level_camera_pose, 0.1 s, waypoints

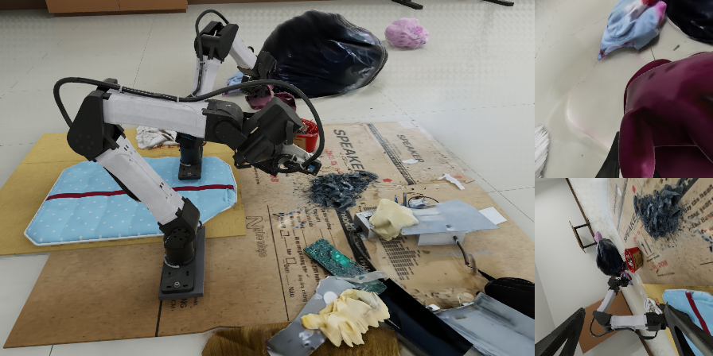R 42 423 813, 38 37 85, -40 89 -21, 91. L -80 600 1590, -26 63 73, 95 32 6, 10. Camera 687, 0 54 84, 100 0 0
R510606453538537585460589479091 L480650648474563573595532506010

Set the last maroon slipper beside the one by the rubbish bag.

R511606453538537585460589479092 L474655652461555574589542515000
